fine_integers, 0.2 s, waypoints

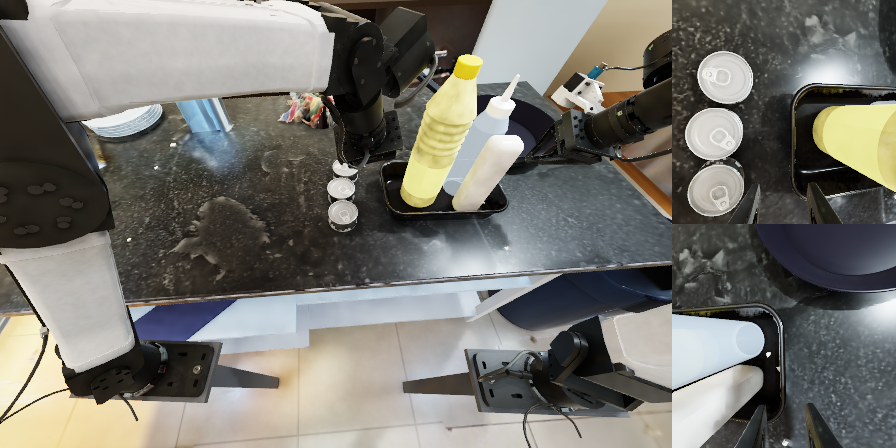R 359 -372 133, 38 28 -88, 5 -96 -28, 29. L 344 -53 138, 41 -21 -89, 6 -97 25, 34. Camera -21 2 459, 56 3 -83, 3 -100 -1
35949,-37203,13318,-27991,125,-5574,2905,34438,-5253,13846,28350,1581,5939,3408

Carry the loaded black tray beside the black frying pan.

done
